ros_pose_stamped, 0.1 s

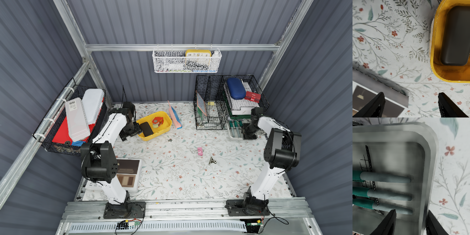R 398 -393 55, 24 0 -97, -97 2 -24, 38. L 358 303 129, 15 8 -99, 51 -86 1, 73. Camera -123 55 895, 63 -1 -78, -2 -100 0
right_pose: {position: {x: 0.3977, y: -0.3927, z: 0.0550}, orientation: {x: -0.695, y: 0.709, z: -0.086, w: 0.086}}
right_gripper: {position: 0.0376}
left_pose: {position: {x: 0.3585, y: 0.3035, z: 0.1294}, orientation: {x: -0.962, y: -0.262, z: -0.082, w: 0.018}}
left_gripper: {position: 0.0730}

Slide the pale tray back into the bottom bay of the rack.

right_pose: {position: {x: 0.3883, y: -0.3905, z: 0.0482}, orientation: {x: -0.698, y: 0.709, z: -0.071, w: 0.069}}
right_gripper: {position: 0.0383}
left_pose: {position: {x: 0.3584, y: 0.3037, z: 0.1294}, orientation: {x: -0.962, y: -0.262, z: -0.082, w: 0.018}}
left_gripper: {position: 0.0723}
